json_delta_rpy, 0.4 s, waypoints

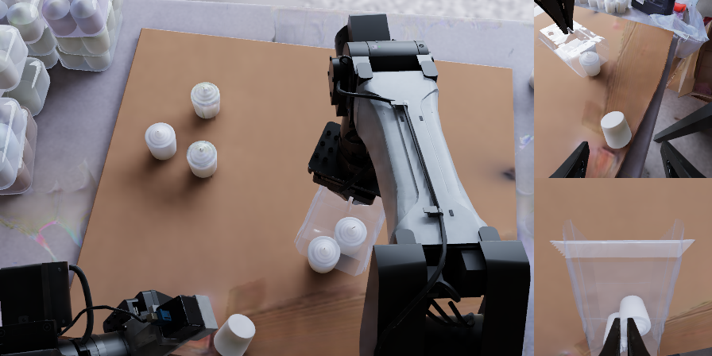R 391 -95 84, -1 0 -100, -30 -95 1, 8. L 192 54 102, 36 -75 -55, -90 -43 0, 67. Camera 54 -27 806, 43 5 -90, 11 -99 0

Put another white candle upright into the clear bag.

{"right": {"position": {"x": -0.2, "y": 0.0, "z": 0.0}, "grip": 0.00}, "left": {"position": {"x": 2.4, "y": 1.0, "z": -11.4}, "rotation": {"roll": 7.7, "pitch": 5.8, "yaw": 15.8}, "grip": 0.72}}
